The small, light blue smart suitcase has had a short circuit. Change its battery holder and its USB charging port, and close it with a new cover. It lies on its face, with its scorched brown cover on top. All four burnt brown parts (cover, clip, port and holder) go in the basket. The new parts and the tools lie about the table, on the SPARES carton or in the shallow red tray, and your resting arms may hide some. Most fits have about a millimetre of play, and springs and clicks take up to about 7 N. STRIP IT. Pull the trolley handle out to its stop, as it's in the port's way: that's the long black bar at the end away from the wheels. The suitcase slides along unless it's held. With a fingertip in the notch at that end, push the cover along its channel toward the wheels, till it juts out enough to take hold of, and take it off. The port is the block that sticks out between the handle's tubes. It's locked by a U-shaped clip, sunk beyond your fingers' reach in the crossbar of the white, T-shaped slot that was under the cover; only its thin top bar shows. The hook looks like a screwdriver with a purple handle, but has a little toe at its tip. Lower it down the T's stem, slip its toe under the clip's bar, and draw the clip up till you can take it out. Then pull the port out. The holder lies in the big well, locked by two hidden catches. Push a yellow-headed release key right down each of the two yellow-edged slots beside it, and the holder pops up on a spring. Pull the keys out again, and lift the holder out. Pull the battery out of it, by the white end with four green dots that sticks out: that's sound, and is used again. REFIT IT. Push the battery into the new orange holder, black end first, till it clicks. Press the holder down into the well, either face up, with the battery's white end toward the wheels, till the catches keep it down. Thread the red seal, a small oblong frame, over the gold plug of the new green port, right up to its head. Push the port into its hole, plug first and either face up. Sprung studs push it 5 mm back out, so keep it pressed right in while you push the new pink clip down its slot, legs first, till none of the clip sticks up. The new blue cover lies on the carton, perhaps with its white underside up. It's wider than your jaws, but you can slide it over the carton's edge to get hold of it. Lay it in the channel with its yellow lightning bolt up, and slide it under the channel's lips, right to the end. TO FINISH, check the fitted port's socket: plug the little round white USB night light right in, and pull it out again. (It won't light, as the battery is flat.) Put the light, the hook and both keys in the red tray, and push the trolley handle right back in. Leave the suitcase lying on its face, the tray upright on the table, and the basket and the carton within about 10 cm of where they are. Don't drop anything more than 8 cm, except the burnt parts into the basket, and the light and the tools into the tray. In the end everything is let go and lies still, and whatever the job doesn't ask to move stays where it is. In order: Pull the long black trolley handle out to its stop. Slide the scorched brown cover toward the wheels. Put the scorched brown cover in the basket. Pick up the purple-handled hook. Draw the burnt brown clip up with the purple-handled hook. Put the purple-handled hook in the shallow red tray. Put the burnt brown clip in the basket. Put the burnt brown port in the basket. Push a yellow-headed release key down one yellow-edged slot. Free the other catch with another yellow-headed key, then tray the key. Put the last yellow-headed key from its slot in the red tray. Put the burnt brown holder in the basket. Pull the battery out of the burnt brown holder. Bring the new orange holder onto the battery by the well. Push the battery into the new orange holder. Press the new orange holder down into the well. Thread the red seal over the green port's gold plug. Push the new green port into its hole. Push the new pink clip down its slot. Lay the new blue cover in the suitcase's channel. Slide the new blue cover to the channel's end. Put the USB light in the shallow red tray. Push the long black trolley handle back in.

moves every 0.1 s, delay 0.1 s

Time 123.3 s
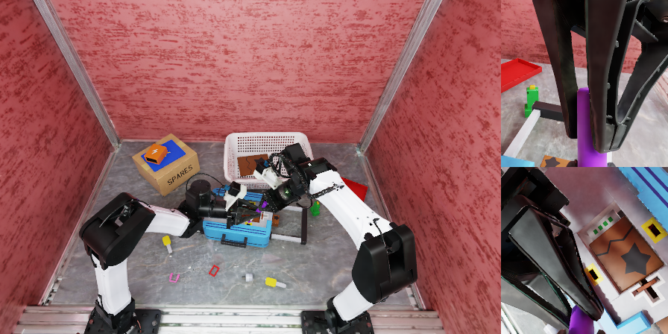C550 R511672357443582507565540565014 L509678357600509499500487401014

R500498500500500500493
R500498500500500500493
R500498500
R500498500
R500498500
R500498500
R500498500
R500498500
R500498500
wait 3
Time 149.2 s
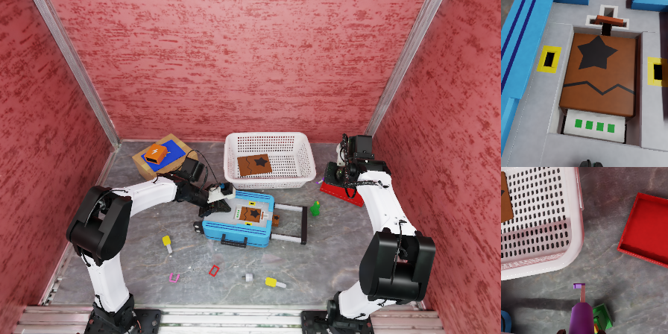C550 R572671389486579560596524490014 L484697369576565501500501400000

R519500522513493504490 L490525491492498507500
R519501523514492505490 L490525491492498507500
R526502526516493506490 L490525491493498507500
R523501521514495504490 L490525491492498507500
R521502521515494504490 L490525491492498507500
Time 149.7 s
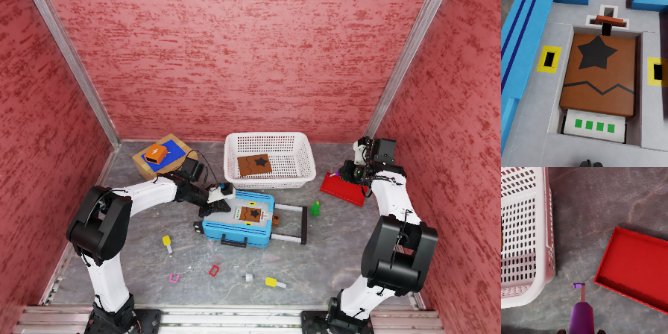C550 R585675395482572567595531493014 L484697369576565501500501400000

R520503522517493505490 L490525491492498507500
R526506526518492506490 L490525491492498507500
R521506520515494504490 L490525491492498507500
R513512517516494504490 L490525491492498507500
R506516515519493504490 L490525491492498507500
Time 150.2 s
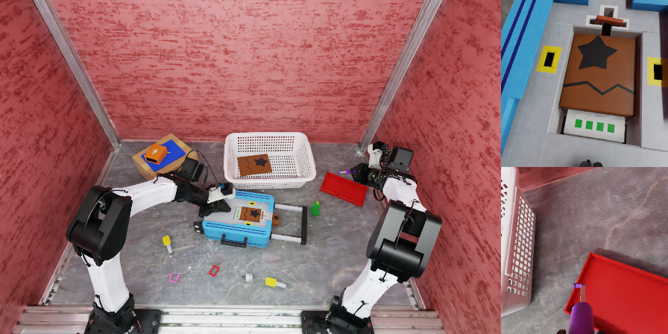C550 R596680401477562575593537498014 L484697369576565501500501400000

R504521515519493505490 L490525491492498507500
R503528512519494505490 L490525491492498507500
R502526510520495504490 L490525491492498507500
R497514509518495503490 L490525491492498507500
R497513510517495502490 L490525491492498507500
